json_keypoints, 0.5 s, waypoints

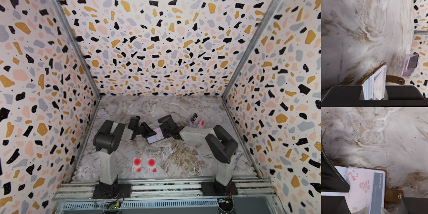R 347 -9 24, 59 32 -74, 47 -88 0, 24. L 355 63 20, 40 -76 -52, 24 -46 85, 6. Camera -133 61 883, 66 -4 -75, -3 -100 3
{"right": {"points": [276.0, -47.0, 112.2, 336.9, 10.5, 23.6, 357.6, -27.9, 23.6]}, "left": {"points": [307.2, 154.1, 82.3, 358.0, 57.3, 31.2, 351.8, 69.2, 9.0]}}

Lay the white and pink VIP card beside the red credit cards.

{"right": {"points": [273.1, -49.9, 106.9, 331.1, 7.4, 16.2, 352.2, -30.6, 16.2]}, "left": {"points": [298.7, 163.0, 67.3, 349.9, 57.8, 37.4, 345.6, 66.0, 12.7]}}
